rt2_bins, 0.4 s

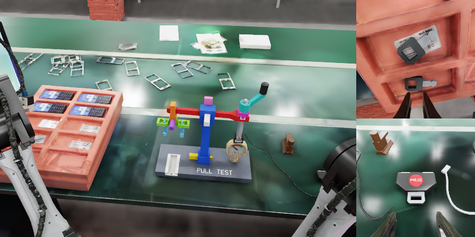R 294 -435 35, 86 6 -51, 6 -100 0, 54. L 318 482 115, 3 -6 -100, -23 -97 5, 18. Camera -262 -45 730, 76 8 -64, 10 -99 0

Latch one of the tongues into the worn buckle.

0 128 129 128 128 127 129 106 125 135 124 130 131 124 207
